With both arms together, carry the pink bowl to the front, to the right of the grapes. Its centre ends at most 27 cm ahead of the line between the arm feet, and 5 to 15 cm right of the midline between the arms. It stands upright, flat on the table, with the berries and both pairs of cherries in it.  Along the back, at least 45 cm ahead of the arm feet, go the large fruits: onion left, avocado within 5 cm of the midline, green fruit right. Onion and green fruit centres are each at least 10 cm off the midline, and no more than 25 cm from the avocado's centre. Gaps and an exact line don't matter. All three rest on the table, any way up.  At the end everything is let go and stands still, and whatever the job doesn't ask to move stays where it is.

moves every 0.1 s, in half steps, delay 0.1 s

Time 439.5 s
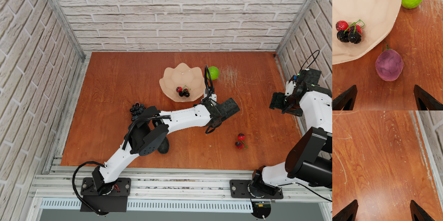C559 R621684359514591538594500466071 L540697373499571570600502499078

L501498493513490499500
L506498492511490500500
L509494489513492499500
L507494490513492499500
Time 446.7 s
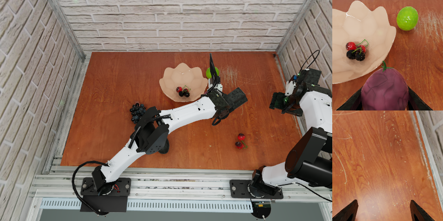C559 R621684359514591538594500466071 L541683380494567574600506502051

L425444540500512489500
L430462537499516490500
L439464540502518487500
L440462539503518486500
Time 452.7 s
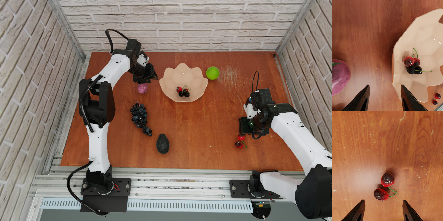C559 R583693336498598521600502500051 L481690410550584521586449500042

R503514480489500497500 L513494485493502499500
R503510486492500497500 L507500487493500499500
R501506493 L503500494
R501506496
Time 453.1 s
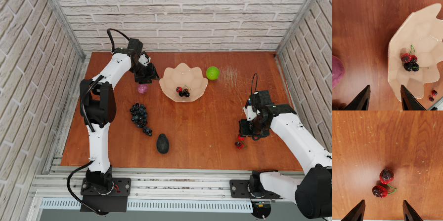C559 R584694334499598518600501500051 L482689408551584518585448502041

R500504497
hold
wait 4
R500516503
R500532506
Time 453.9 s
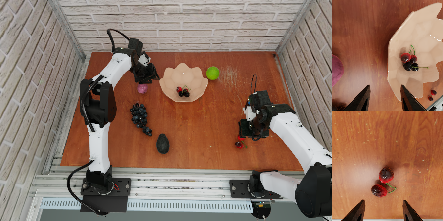C559 R584695334500599516600500500051 L483689408551584517585448502041

R501554510
R500566520
R498562527508500500500
R500554534513500502500
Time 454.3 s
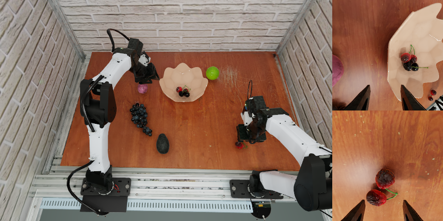C559 R584704332500599511600500500051 L483689408551584517585448502041

R500538537513500502500
R498528535513500502500
R498512530513500502495
R500504523510500502495
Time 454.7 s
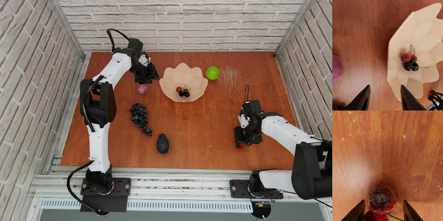C559 R584712334500599512600500500050 L483689408551584517585448502041

R501498518508500500494
R501496516507500501494
R501496513506500500494
R501498510504500501494
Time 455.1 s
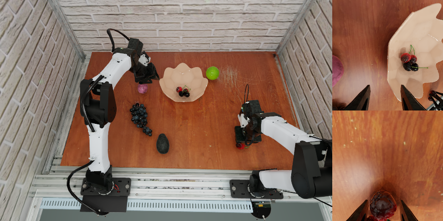C559 R584712335500599515600500500041 L483689408551584517585448502041

R500498508504500501494
R500498506503500500494
R500498503501500501494
R500498500500500500494
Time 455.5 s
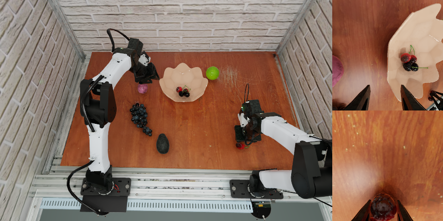C559 R584712336500599516600500500032 L483689408551584517585448502041

R500498500500500500494
R500498500500500500495
R500498500500500500495
R500488500500500500507
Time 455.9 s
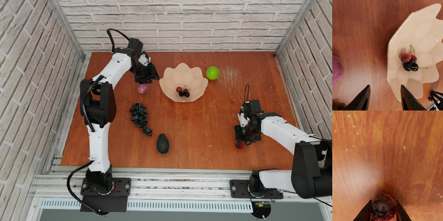C559 R584712336500599516600500500030 L483689408551584517585448502041

R500478500
R500456500
R499436504
R499426507
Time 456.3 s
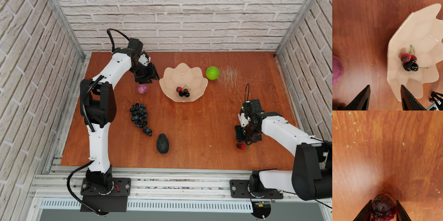C559 R584710336500599516600500500030 L483689408551584517585448502041

R500432500
R500456492
R500476489
R500488492
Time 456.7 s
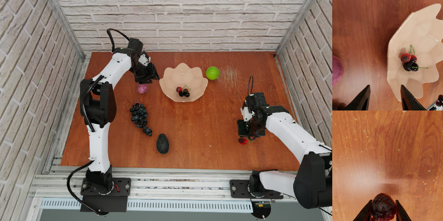C559 R583701337500598517600500500030 L483689408551584517585448502041

R500490497
R500488503
R500490506
R500492506
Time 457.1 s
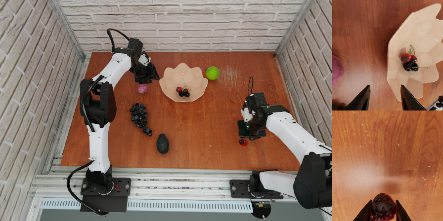C559 R584700336500599515600500500030 L483689408551584517585448502041

R500496503
hold
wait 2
R490490515501498501500
R481482529501494501500
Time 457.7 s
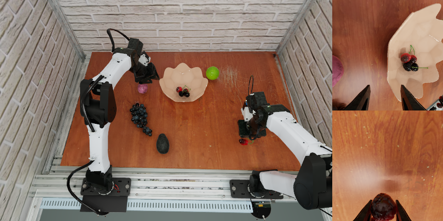C559 R584700336500599516600500500030 L483689408551584517585448502041

R468472548504490501500
R458472555501486501500
R453470555500484503500
R454470556500482503500
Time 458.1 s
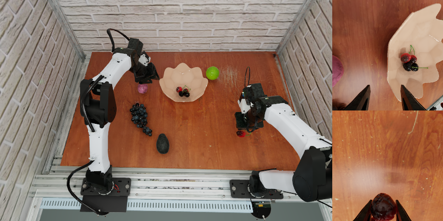C559 R579694345498598520600501505030 L483689408551584517585448502041

R454470553500482503500
R453472552500480503500
R451476553500478503500
R450478555500476503500
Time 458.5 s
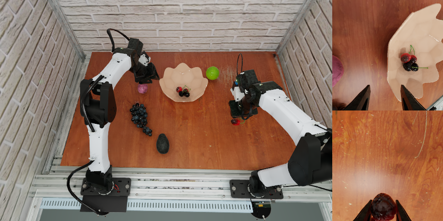C559 R573687356496597523599501513030 L483689408551584517585448502041

R448484556500476503500
R446486559501474501500
R444492560501474501500
R444496560501472501500
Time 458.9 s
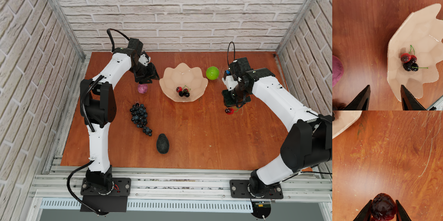C559 R566682367492596526597502524030 L483689408551584517585448502041

R444500563501472501500
R444504563501472501500
R441508566503472503500
R440512564501472504500
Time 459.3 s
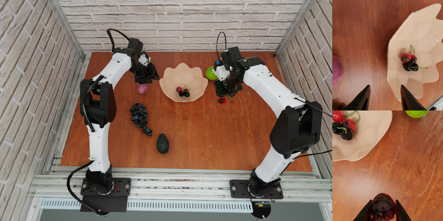C559 R559680379488595528593501536030 L483689408551584517585448502041

R440516564501472504500
R438518563501472504500
R438522563503474503500
R437526561503474503500
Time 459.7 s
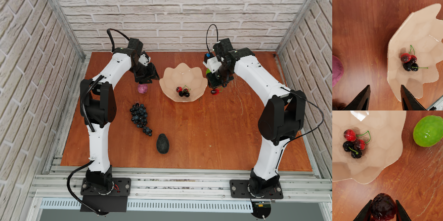C559 R552680391483594529588501547030 L483689408551584517585448502041

R438536560503474503500
R440544559500474503500
R444558554500474503500
R447568552500474503500
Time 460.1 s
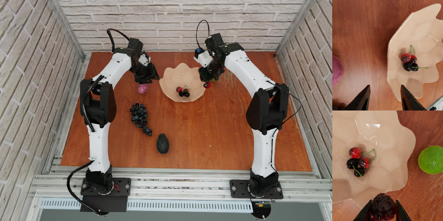C559 R544683403479593530582500557030 L483689408551584517585448502041

R451580542500474503500
R451584542504476504500
R456586535506480506500
R459582532506484506500
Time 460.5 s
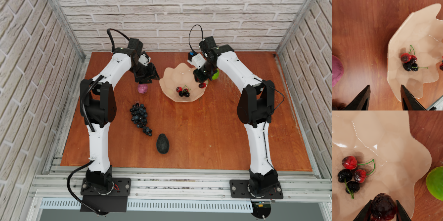C559 R540694409477593527576500565030 L483689408551584517585448502041

R466574522506488506500
R474572511501490504500
R480560503500494503500
R484548501
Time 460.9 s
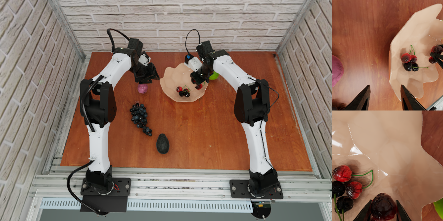C559 R537700413474592529573499568030 L483689408551584517585448502041

R487540498497496503516
R487538496496496501516
R489538494496496501510
R489540494494496500500
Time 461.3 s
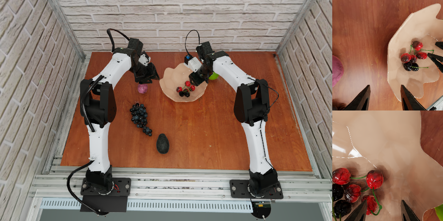C559 R536701414473591530573499569045 L483689408551584517585448502041

R490536493
R492522494
R496508487
R502492484
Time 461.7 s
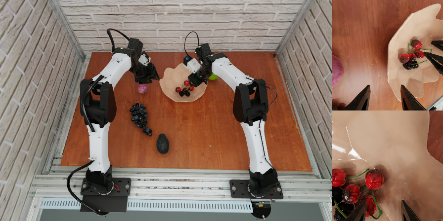C559 R535704414472591530572500569046 L483689408551584517585448502041

R510452487496502501500
R519422487497506503500
R528400489493518510500
R531384492490530518500
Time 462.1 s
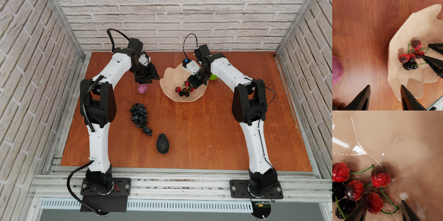C559 R535705411472593525571503570046 L483689408551584517585448502041

R537376495486538525500
R544378493484544530500
R547384491481546529500
R544396482478546529500
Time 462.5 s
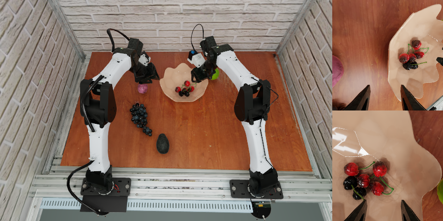C559 R538695411467592522580515557046 L483689408551584517585448502041

R544398482480546531495
R547406479480546531495
R554428478480546531500
R557438478484546532500
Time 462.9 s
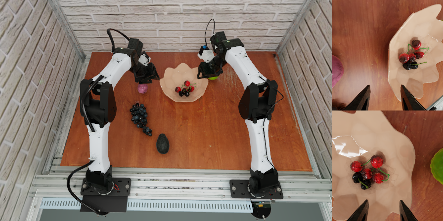C559 R544690408461590517588532536041 L483689408551584517585448502041

R540440484493534524500
R530450493498530521500
R521454504504526521500
R523462500503526520500
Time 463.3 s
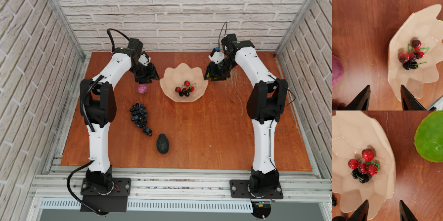C559 R550691404455588514589543516041 L483689408551584517585448502041

R525456506504524518500
R525450512508520514500
R521446513510516513500
R517446509511512511500
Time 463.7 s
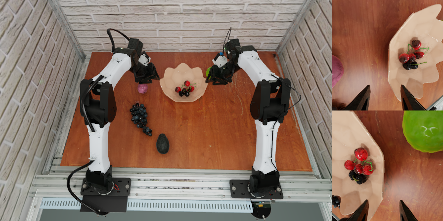C559 R552694403452586513587548505041 L483689408551584517585448502041

R517448506510510510500
R520450506510510510500
R520448506511510509500
R515444507511508506500
